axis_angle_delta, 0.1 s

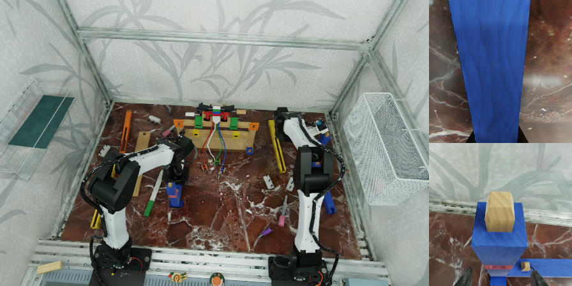R 455 -404 118, 9 -86 -51, -99 -11 1, 49. L 290 149 15, -2 -1 -100, 2 -100 1, 27. Camera -155 -23 967, 57 3 -82, 6 -100 0

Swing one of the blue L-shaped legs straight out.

right position: 0.2 -1.1 -0.2; rotation: -0.38 -0.92 0.09 1.3; gripper: 5.0
left position: 0.2 0.6 0.0; rotation: 0.42 -0.53 -0.74 0.8; gripper: 0.0
